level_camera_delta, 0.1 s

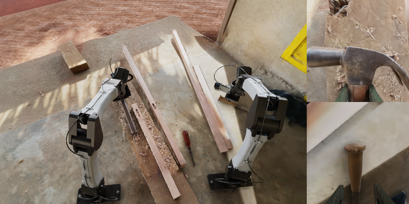R 436 808 579, 6 94 33, 45 -32 84, 45. L -208 756 557, -17 88 44, 92 -1 39, 27. Camera 892, -2 83 56, 100 3 0

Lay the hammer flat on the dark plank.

R499531504497500501499 L501517496495500500490
